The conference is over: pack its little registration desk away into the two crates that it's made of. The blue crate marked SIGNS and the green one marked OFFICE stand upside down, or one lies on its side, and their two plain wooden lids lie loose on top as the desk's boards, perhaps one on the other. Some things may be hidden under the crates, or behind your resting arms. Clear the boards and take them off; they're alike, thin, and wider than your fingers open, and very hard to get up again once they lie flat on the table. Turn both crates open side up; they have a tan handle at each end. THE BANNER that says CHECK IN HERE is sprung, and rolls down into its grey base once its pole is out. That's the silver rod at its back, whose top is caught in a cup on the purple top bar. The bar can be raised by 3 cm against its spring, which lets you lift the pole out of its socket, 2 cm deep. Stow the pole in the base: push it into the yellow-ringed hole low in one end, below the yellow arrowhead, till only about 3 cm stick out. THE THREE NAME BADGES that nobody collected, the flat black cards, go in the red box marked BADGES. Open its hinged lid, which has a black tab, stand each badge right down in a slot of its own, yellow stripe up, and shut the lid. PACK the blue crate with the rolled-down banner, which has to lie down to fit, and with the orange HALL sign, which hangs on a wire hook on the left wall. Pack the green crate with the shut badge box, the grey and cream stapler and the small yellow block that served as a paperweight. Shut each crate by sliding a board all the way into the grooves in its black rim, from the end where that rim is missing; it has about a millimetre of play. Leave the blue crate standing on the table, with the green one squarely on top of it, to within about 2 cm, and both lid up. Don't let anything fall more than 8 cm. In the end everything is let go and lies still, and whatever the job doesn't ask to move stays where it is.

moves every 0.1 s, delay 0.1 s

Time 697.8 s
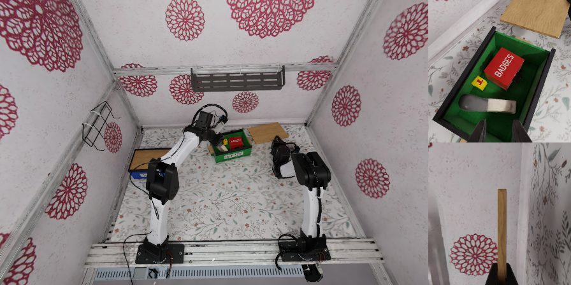C551 R586705426517505598499600495006 L504686409554571546564501423028

R502495500506500500495 L508505498498503499500
R502491500506500500495 L508505498498503499500
R502487500506500500495 L508505498498503499500
R502483500506500500495 L507504498498503500500
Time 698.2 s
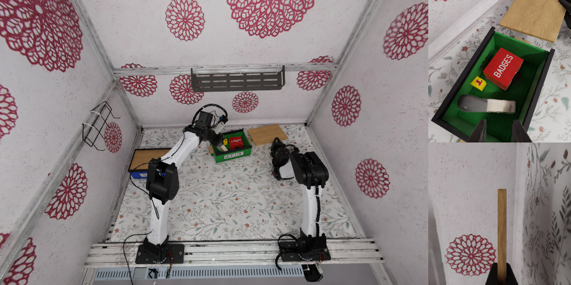C551 R587708425517505598499600495006 L505686409555570545564500423028

R502483500506500500495 L506503498
R502485500505500500495 L504500498
R502487500504500500495 L502500498
R501488500503500500495
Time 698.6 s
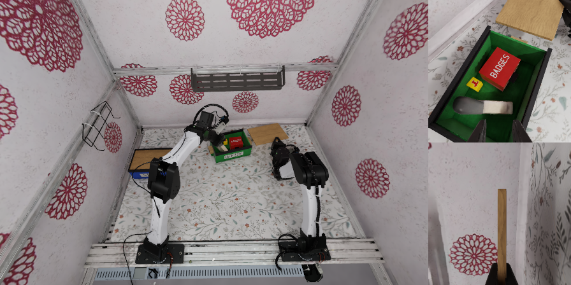C551 R587707425517503598499600497006 L506687409555571544562499422028

R501488500503500500495
R501488500503500500495
R501488500503500500495
R501488500503500500495
R501488500503500500495
R501489500503500500495
R501489500503500500495
R501489500
R500490500
R500490500
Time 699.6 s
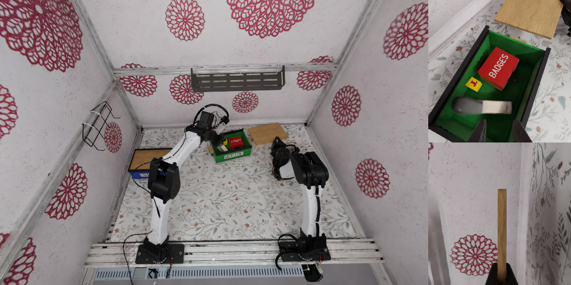C551 R587706425518502598498600498006 L506687409555571543562499422028

R500490500
R500490500
R500491500
R500491500
R500491500
R500492500
R500492500
R500492500
R497494500
R494495499
R494496499
R494498499
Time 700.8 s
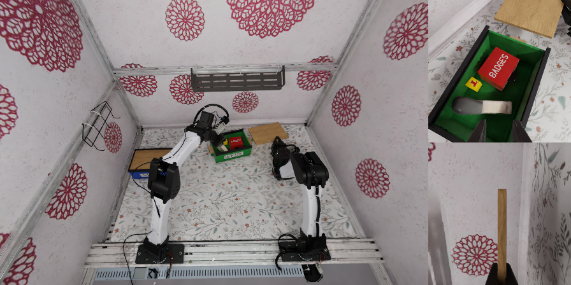C551 R587705425518501598498600499006 L506687409555571543562499422028

R491500498
R491501498
R489503498
R488505497500501500495
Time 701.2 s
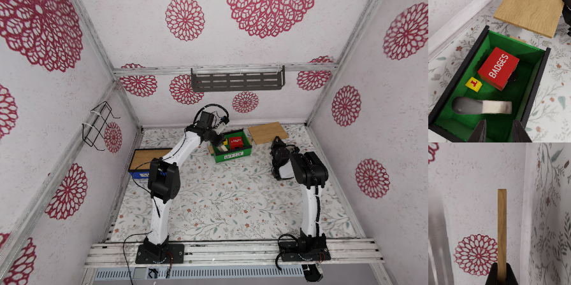C551 R586705425518500598498600500006 L506687409555571543562499422028

R490506497
R492507498
R495508498
R497509498
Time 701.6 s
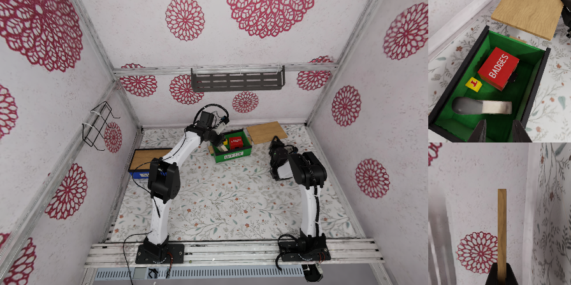C551 R584704425519498598498600502006 L506687409555571543562499422028

R496510499
R496510499
R496510499
R496510499
R496510499
R496510499
R496510499
R496510499
R496510499
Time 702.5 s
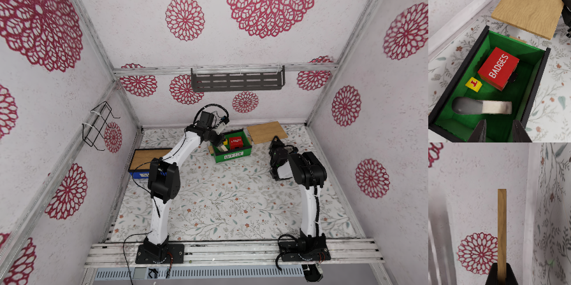C551 R584704425519498598498600502006 L506687409555571543562499422028

R498510499
R499509499
R501506499
R501502499
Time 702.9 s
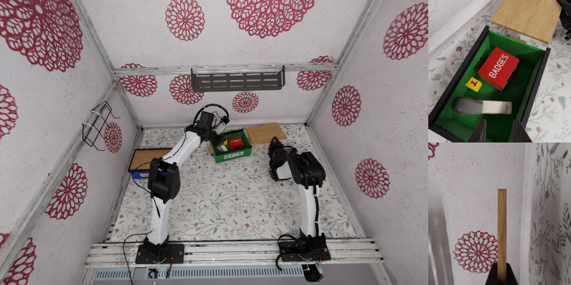C551 R583706425519500598498600501006 L506687409555571543562499422028

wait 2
R499501499
R497502499
R496502499
R495502498
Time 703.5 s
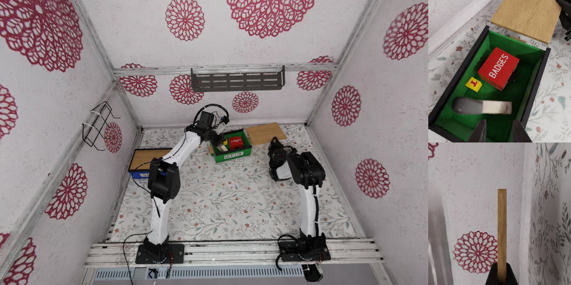C551 R583706425519500598498600501006 L506687409555571543562499422028

R495503498499499499495
R496503498
R497503498
R498503498
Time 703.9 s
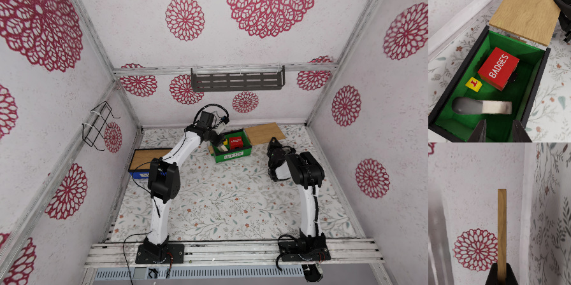C551 R581706425518499598498600501006 L506687409555571543562499422028

R499503498
R500503498
R501503498
R500503498
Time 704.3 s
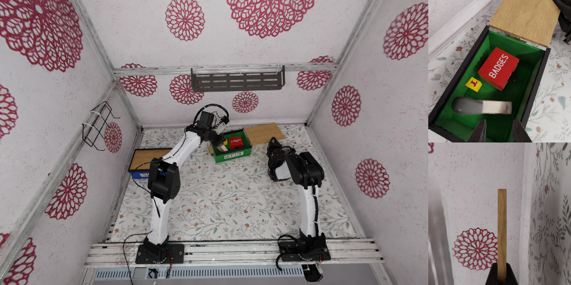C551 R581706424518500598499600500006 L506687409555571543562499422028

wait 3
R498501499
R497501499
R495501499
R495501499
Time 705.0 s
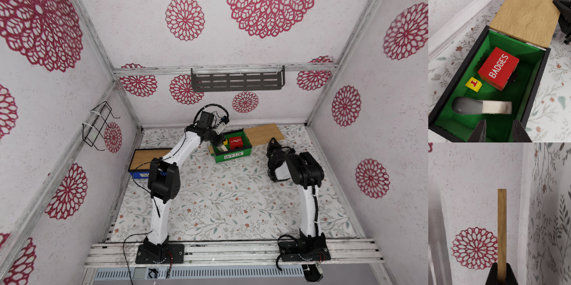C551 R580706424518500598499600500006 L506687409555571543562499422028

R495500499
R495501499
R496500499
hold
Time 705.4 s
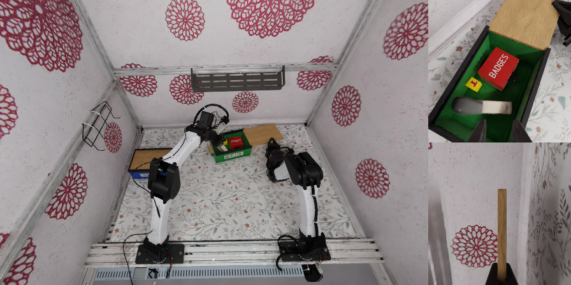C551 R579706423518500598499600500006 L506687409555571543562499422028

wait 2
R496500499
R492501499
R490500498
R489500498
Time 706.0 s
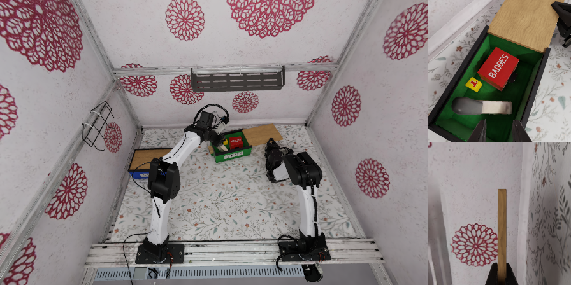C551 R577707423518500598499600500006 L506687409555571543562499422028

R491500498
R492500498
R496500498
R496500498
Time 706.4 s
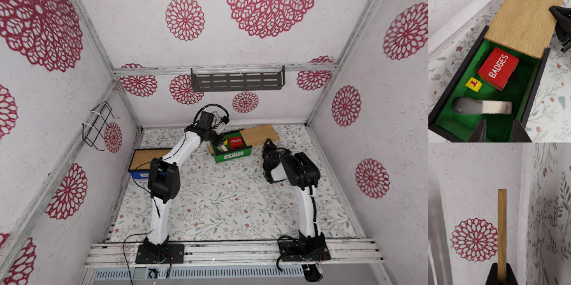C551 R573707422518500598499600500006 L506687409555571543562499422028

R494500498
R495500498
R494500498
R495500498
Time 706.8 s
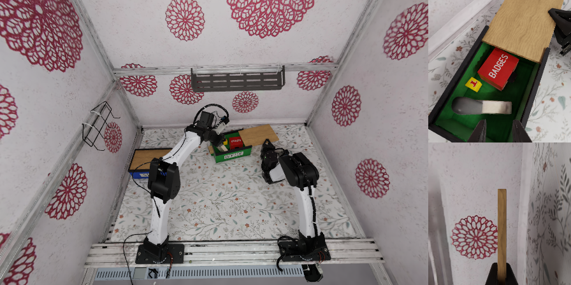C551 R571707422517500598499600500006 L506687409555571543562499422028

R496500499
R498500499
hold
hold
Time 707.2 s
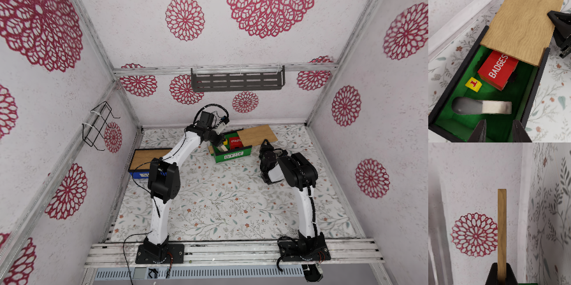C551 R570707421518500598499600500006 L506687409555571543562499422028

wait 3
R496500499500499501495
R491500498
R486500497
R483500497
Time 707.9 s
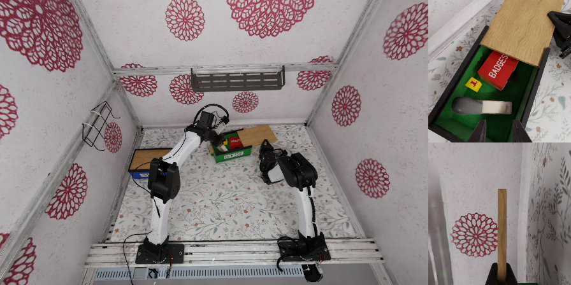C551 R567707421517500599499600500006 L506687409555571543562499422028

R488500498
R492500498
R493500499
R491500499
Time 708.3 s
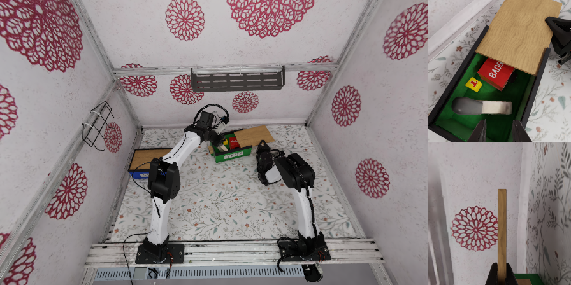C551 R564707420517500599500600500006 L506687409555571543562499422028

R490500499
R490500499
R490500499
R491500500
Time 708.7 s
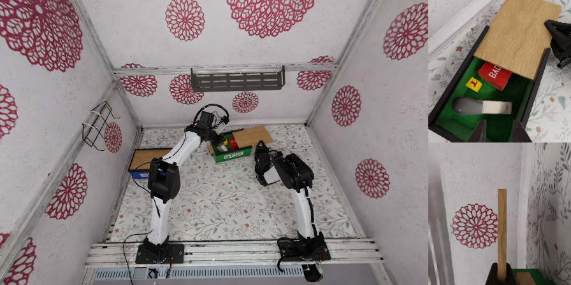C551 R562707419518500598500600500006 L506687409555571543562499422028

R494500501
R496500502
R497500502
R497500502
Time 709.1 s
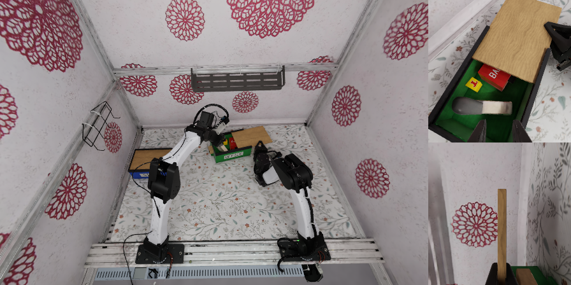C551 R561707419518500598500600500006 L506687409555571543562499422028

R497500502
R497500502
R497500502
R497500502
R497500502
R498500502
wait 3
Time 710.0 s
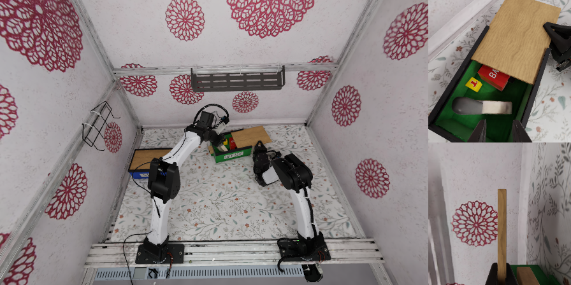C551 R560706419517500598499600500006 L506687409555571543562499421028

hold
hold
hold
R500500500500500500525 L484496488499494500500
R501500500500500500525 L468493475498488501500
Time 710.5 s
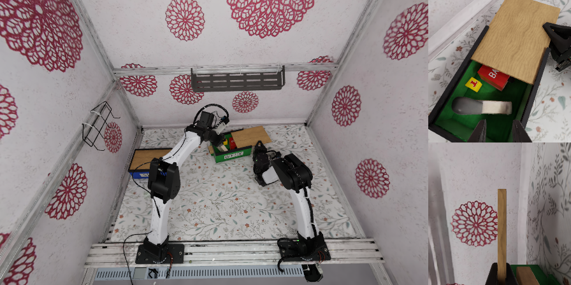C551 R560706419517500598499600500012 L506688409555571543562499422028

R499500491500500500519 L454489464497483501500
R498504480 L449470465501480500500
R496502470 L446460471505479499500
R496496465 L445465472504478500500
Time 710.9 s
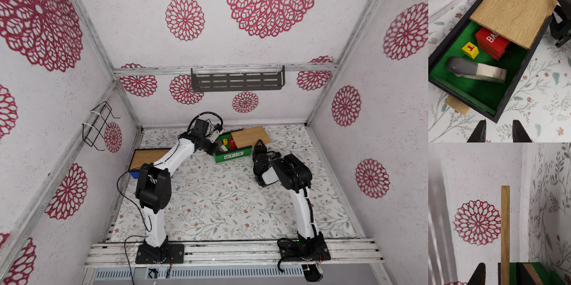C551 R559709416516501599498600499030 L493687394547576545573496432028

R498476464 L445476468501478501500
R501462464502502500500 L445484466499478502500
R507455457502503500500 L444487463498478502500
R512456451501503500500 L442488461497477503500
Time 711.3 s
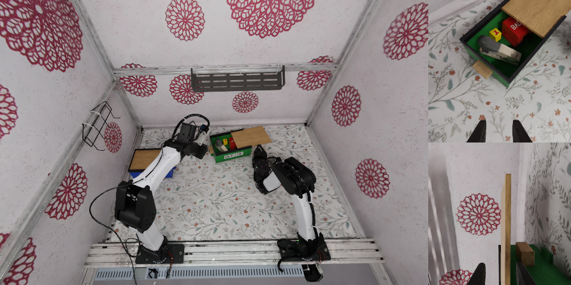C551 R557700405515499599498600501030 L478681384537576553585497447028

R517467456497499495500 L458491472498483502500
R518476466495495490500 L474496483498489502500
R517491488491486481500 L487502492498494502500
R515503506488479473500 L490506494497496502500
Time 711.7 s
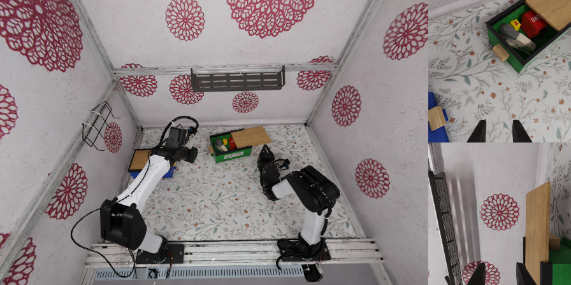C551 R561687394511497599500600503030 L470677379530577557590497457028

R512511518485473468500 L491505495498496501500
R503515520484468465500 L492504495499497501500
R496510521484464465500 L492504496499497501500
R494508520485462465500 L492503496499497501500
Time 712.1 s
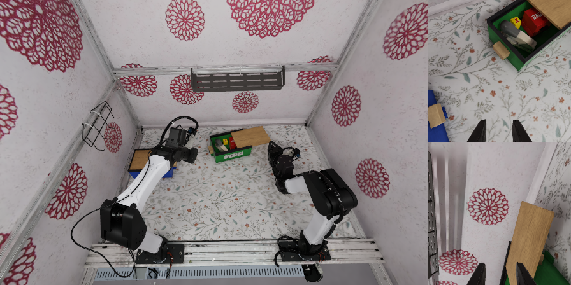C551 R569688403491509599527596494030 L469677378530577556590497457028

R495510517485461465505 L492503496499497501500
R495514514484461466505 L492503496499497501500
R496519511483462466500 L492503496499497501500
R498527509481462466500 L492503496499497502500
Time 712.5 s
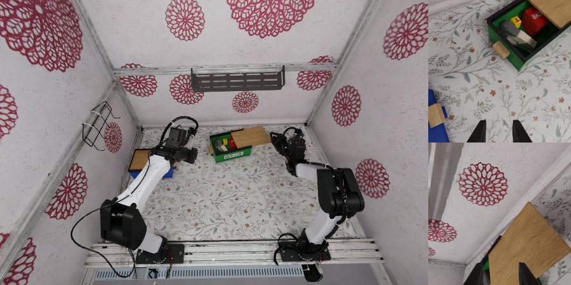C551 R572682414465524591557582500035 L469677378530577556590497457028

R500535507479463466500 L492503496499497502500
R503538504478464467500 L493502496499497501500
R503538506479467471500 L494501497
R502539508481470475500 L494501497
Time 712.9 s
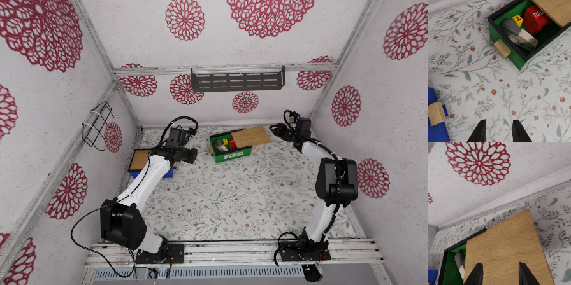C551 R574683425452547574579560513035 L469678378529578556591497458028

R498544519483478483500 L494501497
R496548528485485490500 L494501497
R496541514488491495500 L495501497
R497530497490494497500 L495501497
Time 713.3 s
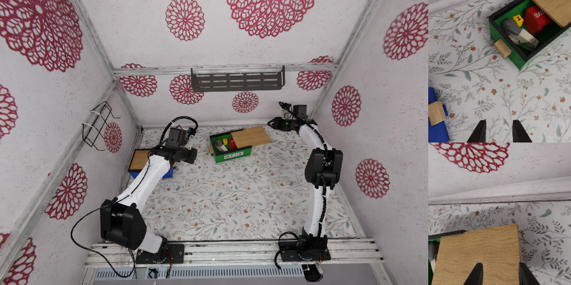C551 R575692439449559562584550521035 L469678378528578556591497458028

R496517484491496499500 L496500497
R496505488496497499500 L496499497
R496503491497497499500 L496499497
R496502492498497499500 L496499497
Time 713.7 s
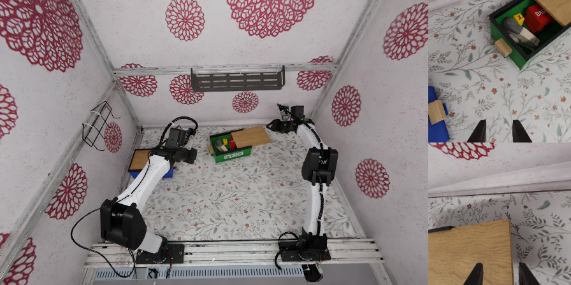C551 R575696437449563558584551519035 L468678378528578556591497459028

R496501492498497499500 L496499498
R496501493498497499500 L496499498
R496501493498497499500 L497498498
R497500494499497499500 L498498498
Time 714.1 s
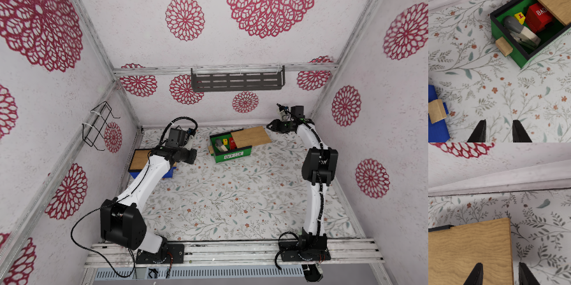C551 R575696437449564558584551518035 L468679378528578555591497459028

R496501494499497499500 L498498498
R496502494499497500500 L498497498
R496502494499497500500 L498497498
R496502494499497500500 L498497498
R496502494 L498497498
R496502494 L498497498
R496502494 L498497498
R496502494 L498497498
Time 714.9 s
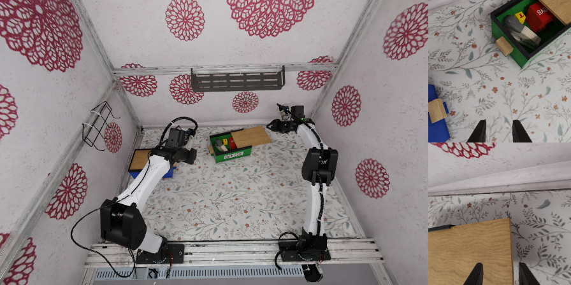C551 R575696437449564558584550519035 L468679378528579555591497459028

R497502494 L498497499
R497502494 L499498499
R497501495
R498501495
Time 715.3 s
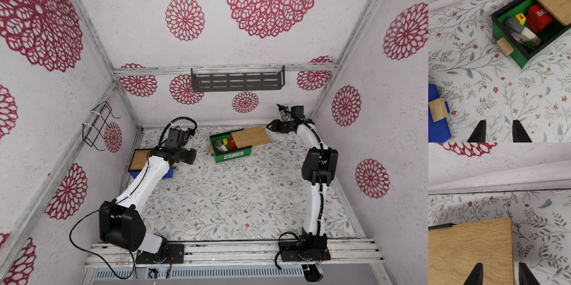C551 R575696436448564557584550520035 L468678377527578556591497460028

R498501495
R498501496
R498500496
R498499496
R498498496
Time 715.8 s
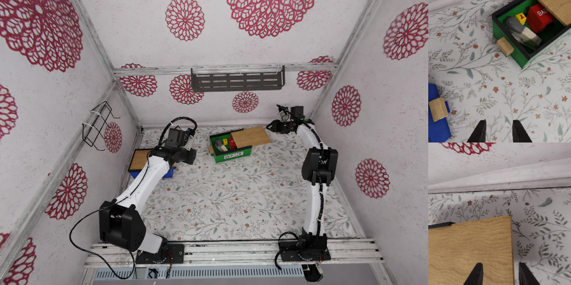C551 R574697436448564556584551520035 L467678377527578556592497460028

R498508497
R496526496
R496533496
R496522497
R498502503504500500500
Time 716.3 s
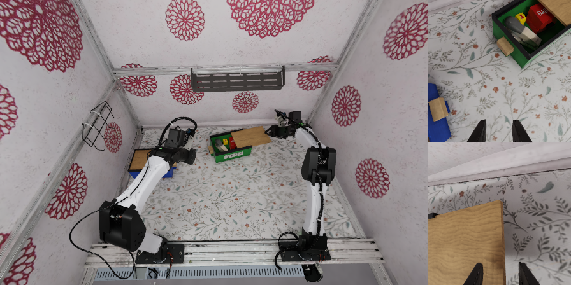C551 R573708433447567553583552518035 L467678377527578556592497460028

R499492506505500499500
R499493503503501500500
R499494501
R500495501
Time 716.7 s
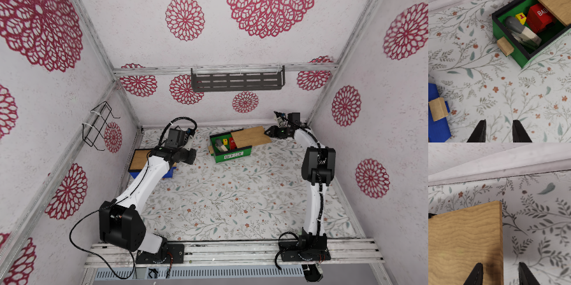C551 R573707435447565555584551520035 L467678377527578556592497460028

R500495500
R500495500
R500495500
R500495500
R500495500
R500495500
R500495500
R500495500
R500495500
R500495500
R500495500
R501495499
R501495500
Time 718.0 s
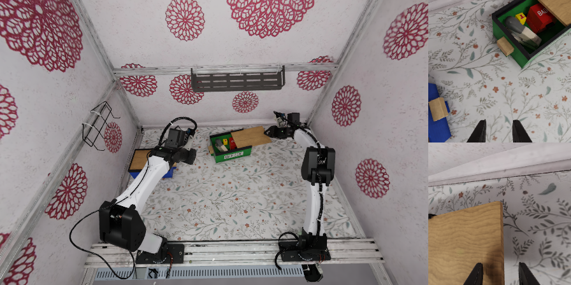C551 R573707435447565555583551520035 L467678377527578556592497460028

R501494500
R501493501
R501493501
R501493501
R501493501
R501493501
R501493501
R501494501
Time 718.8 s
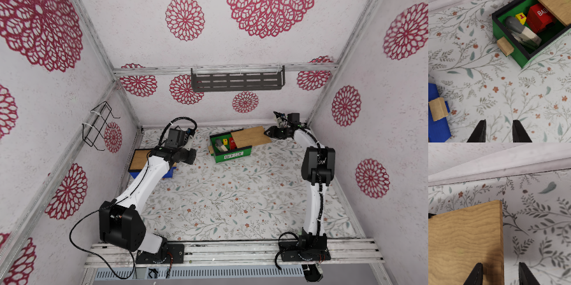C551 R573707434447564555583552520035 L467678377527578556592497460028

R501496501
hold
hold
hold
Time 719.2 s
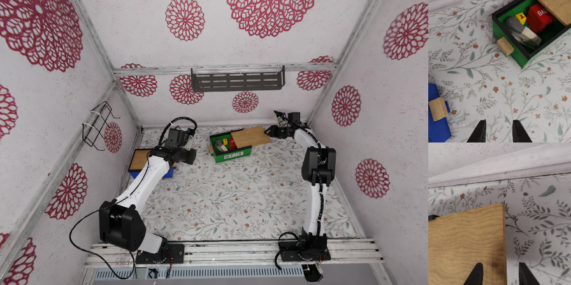C551 R572706435448564556584551520035 L467678377527578556592497460028

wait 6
R492500498
R483500496
R475501493
R472500492
R473498494
R474497495
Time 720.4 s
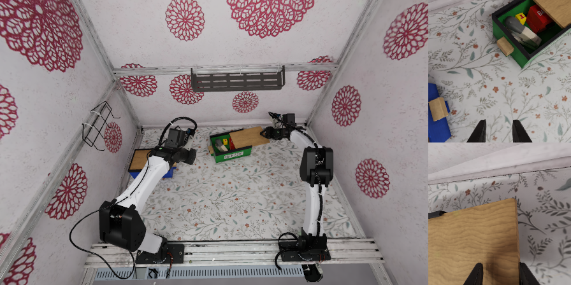C551 R565706432448565555584551520035 L467678377527578556592497460028

R475497495
R475498494
R475497494
R475497494
